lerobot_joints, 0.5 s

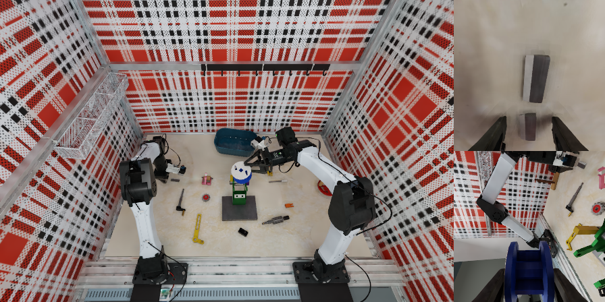R joints 17 103 86 -45 -77 21, 323 -33 265, -18 97 -18, 15 -16 -98, 47. L joints 8 131 102 -61 -1 101, 430 365 17, 0 1 -100, -100 6 0, 48. Camera -125 52 895, 64 0 -77, -1 -100 0
{"right_j1.pos": 17.1, "right_j2.pos": 103.4, "right_j3.pos": 86.2, "right_j4.pos": -44.9, "right_j5.pos": -76.7, "right_j6.pos": 20.8, "right_grip.pos": 51, "left_j1.pos": 8.5, "left_j2.pos": 130.5, "left_j3.pos": 101.9, "left_j4.pos": -61.2, "left_j5.pos": -1.3, "left_j6.pos": 101.1, "left_grip.pos": 53}

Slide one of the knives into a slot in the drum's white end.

{"right_j1.pos": 17.1, "right_j2.pos": 103.4, "right_j3.pos": 86.2, "right_j4.pos": -44.9, "right_j5.pos": -76.6, "right_j6.pos": 20.8, "right_grip.pos": 37, "left_j1.pos": 8.3, "left_j2.pos": 131.1, "left_j3.pos": 101.2, "left_j4.pos": -59.9, "left_j5.pos": -0.8, "left_j6.pos": 101.4, "left_grip.pos": 53}
